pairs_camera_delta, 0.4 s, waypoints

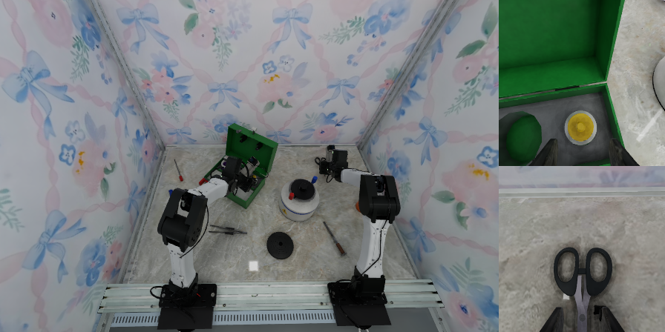R 402 -5 1115, -1 -17 99, 100 0 1, 33. L 7 60 972, 51 0 86, 72 54 -42, 46. Camera 902, 1 -61 -79

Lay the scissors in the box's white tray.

R: position x=+2 y=+3 z=+19 rotation rx=+0.6 ry=+0.3 rz=+0.4 grip=+1 | L: grip=-1
